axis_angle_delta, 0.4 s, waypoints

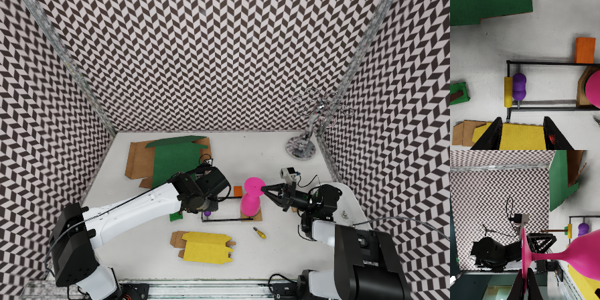R 280 -183 192, 32 95 1, -1 1 -100, 5. L 268 22 118, 34 -6 -94, 6 -99 8, 43. Camera -42 -53 797, 64 0 -77, 0 -100 -1

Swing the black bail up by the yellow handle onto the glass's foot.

right position: 0.0 -0.3 -1.1; rotation: 0.01 -0.05 -1.00 0.1; gripper: 0.0
left position: 1.2 2.5 -3.7; rotation: 0.13 0.11 -0.99 1.8; gripper: 4.2
